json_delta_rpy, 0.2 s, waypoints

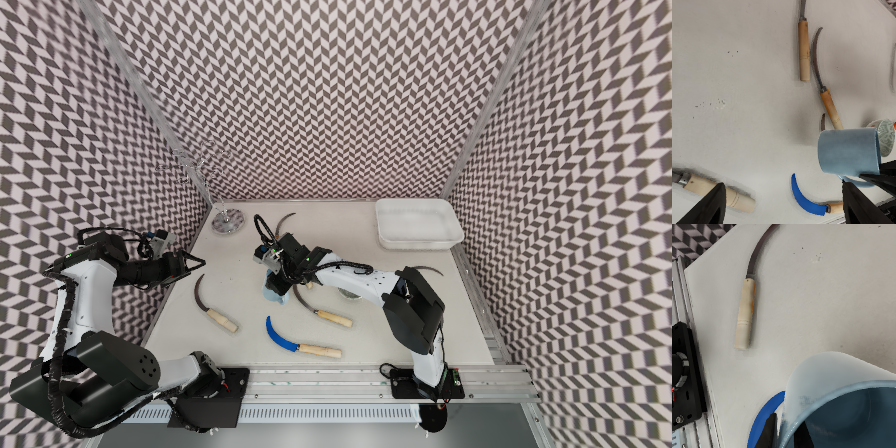R 240 156 151, -1 71 -70, 86 -35 -36, 9. L 263 370 220, 49 -44 -75, 12 -82 56, 70. Camera -42 -58 798, 63 1 -78, 0 -100 -1

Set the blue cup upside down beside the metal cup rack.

{"right": {"position": {"x": 11.8, "y": -7.8, "z": 59.1}, "rotation": {"roll": 17.1, "pitch": 5.0, "yaw": -3.5}, "grip": 0.00}, "left": {"position": {"x": -12.4, "y": -37.6, "z": 6.5}, "rotation": {"roll": -12.3, "pitch": 0.9, "yaw": 6.0}, "grip": 0.79}}
